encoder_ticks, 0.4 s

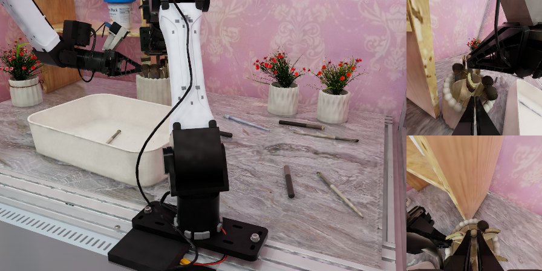R joints 35 123 101 -9 -1 0, 508 53 175, 68 49 -55, 59 -81 0, 10. L joints -8 119 61 42 55 -4, 468 96 132, 42 -89 -16, -84 -45 30, 4. Camera -438 -509 378, 84 38 -39, 41 -91 0
2447,3447,3193,1941,2037,2043,10,1954,3405,2746,2525,2676,2005,4

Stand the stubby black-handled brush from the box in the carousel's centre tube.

2450,3476,3257,1806,2043,2049,8,1953,3417,2744,2506,2676,2003,5
